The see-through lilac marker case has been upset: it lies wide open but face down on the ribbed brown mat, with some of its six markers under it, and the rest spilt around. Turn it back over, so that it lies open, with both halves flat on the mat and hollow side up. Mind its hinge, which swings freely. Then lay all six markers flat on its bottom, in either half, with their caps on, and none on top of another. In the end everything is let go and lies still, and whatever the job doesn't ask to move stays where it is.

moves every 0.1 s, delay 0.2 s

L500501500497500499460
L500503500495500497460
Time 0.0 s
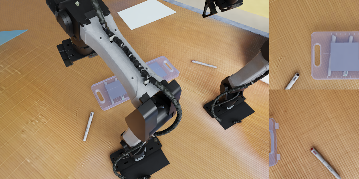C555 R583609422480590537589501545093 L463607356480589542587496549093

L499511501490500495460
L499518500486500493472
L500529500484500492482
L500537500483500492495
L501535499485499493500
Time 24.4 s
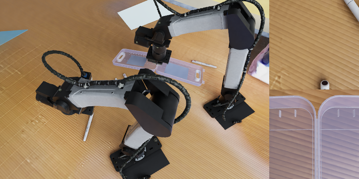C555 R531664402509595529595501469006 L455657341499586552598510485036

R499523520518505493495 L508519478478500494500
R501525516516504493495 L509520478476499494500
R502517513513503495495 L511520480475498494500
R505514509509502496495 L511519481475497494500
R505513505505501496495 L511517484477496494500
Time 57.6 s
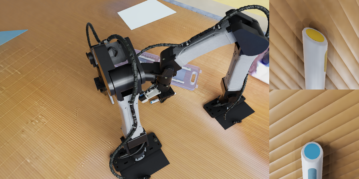C555 R532679360501600501458499591037 L473680369502600499593499538036

R506512501 L499514502
R506510501 L499513502
R500500500500500500500 L500500500500500500500
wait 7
R500500500500500500489 L499500501500500500489
R500500500500500500489 L499500501500500500489
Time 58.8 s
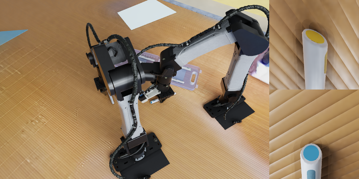C555 R532679360500600501458499591037 L473680369502600499593499538036

R500500500500500500482 L500500501500500500482
R500500500500500500487 L500500501500500500488
R501499500500500500486 L500500501500500500487
R500499500500500500492 L500500501500500500493
R501499500500500500495 L500499501500500500495
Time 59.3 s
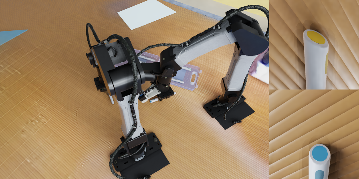C555 R532679360500600501458499591014 L473680369502600499593499538013

R501498500500500500495 L500499501500500500495
R501488502500500500495 L501488503500500500495
R502477504 L503477504
R506466512500507500490 L509465512500493500490
R511459519500513500490 L515456519501486501490
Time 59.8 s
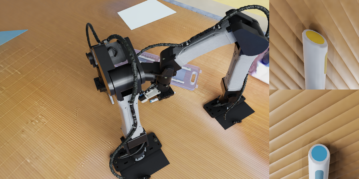C555 R531678360500600501458499591012 L473679369502600498593499538011

R518460529499519499490 L523460525500480500490
R522465533499523499490 L529468524499477499490
R521477524499518498490 L524480515497480498490
R522483523499518498490 L525490516495478498490
R520485526499518498490 L527497520494477498490
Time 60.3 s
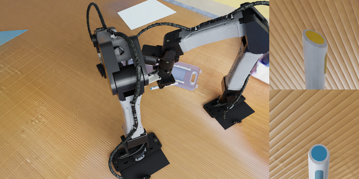C555 R533667370499600502474498597012 L478664379500600504586498551011

R517486526499517499490 L526499521495480498490
R517487531499518501490 L529501524496479498490
R518490531500518501490 L528502525497477499490
R516492526500516501490 L525504523497479499490
R517496528499518501490 L528509524497478499490
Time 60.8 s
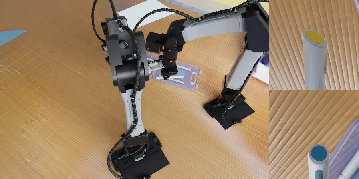C555 R539664383502600501498499600012 L488661390501600502570498571011

R517500529499519501490 L528512525496476499490
R514502524499517501490 L524512522496479499490
R513510525499518501490 L524519522497478499490
R511518525499520501490 L524524520496476500490
R509518518499516500490 L519520516497480500490
